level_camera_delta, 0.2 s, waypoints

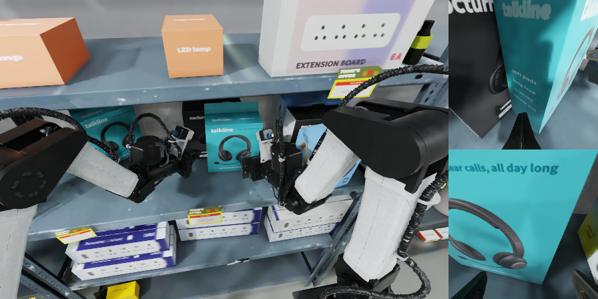R 99 460 506, -30 30 90, 95 2 31, 94. L -87 460 521, 66 21 72, 73 0 -68, 0. Camera 547, 0 65 76, 100 0 0

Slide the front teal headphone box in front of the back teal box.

R495508508505482500501 L503519511499502499500
